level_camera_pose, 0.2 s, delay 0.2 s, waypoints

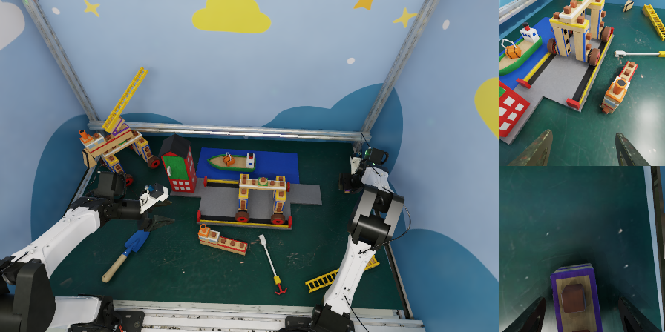R 431 882 616, 3 90 44, 100 1 -8, 68. L -225 750 411, 80 54 26, 32 -1 -95, 61. Camera 901, 3 78 62, 100 -3 0
R608721404503590544600501492068 L444687353580554526532499405061

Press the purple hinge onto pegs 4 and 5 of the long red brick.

R608721406503589545600500493068 L444688353580554526532499405062
